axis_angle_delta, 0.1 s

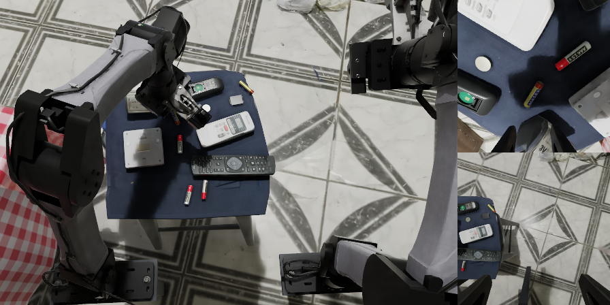R 277 -269 310, 50 1 -86, 4 -100 1, 92. L 363 97 58, 8 1 -100, -76 65 -5, 37. Camera -43 -28 814, 36 0 -93, -4 -100 -1

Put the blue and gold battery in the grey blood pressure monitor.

left position: -0.2 -0.3 -1.1; rotation: 0.41 0.35 -0.84 4.7; gripper: 3.6
